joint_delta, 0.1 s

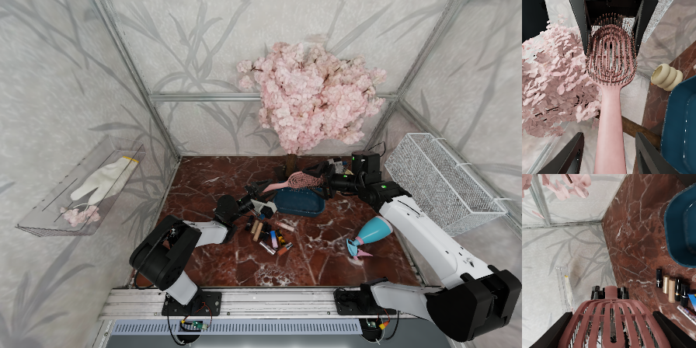R joints 13 77 68 -25 -41 68, 342 -111 292, 46 78 -42, -23 -35 -91, 71. L joints -29 97 35 74 28 60, 341 18 244, 52 -84 18, -27 -36 -89, 54. Camera -54 58 797, 64 0 -77, 0 -100 0

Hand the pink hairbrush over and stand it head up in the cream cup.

R500500500500500500459 L513485475514518497501
